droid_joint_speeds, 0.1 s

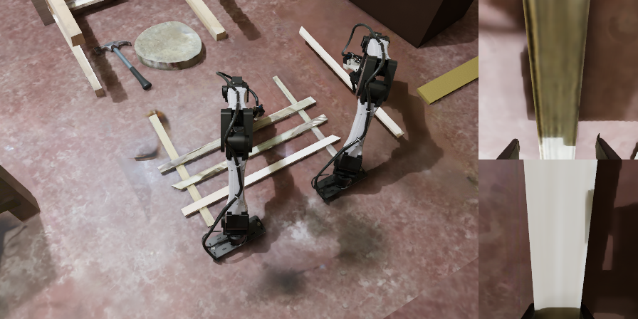R joints -45 121 98 -67 1 -46, 287 -506 75, 0 -1 -100, 3 -100 1, 31. L joints -29 126 98 -63 0 61, 365 17 37, -1 1 -100, -100 1 1, 57. Camera -378 419 1292, 44 -24 -87, -49 -87 0

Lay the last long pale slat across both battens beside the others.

[0.00, 0.00, 0.00, 0.00, 0.00, 0.00, 1.00, 0.00, 0.00, 0.13, -0.16, 0.00, 0.00, 0.38]
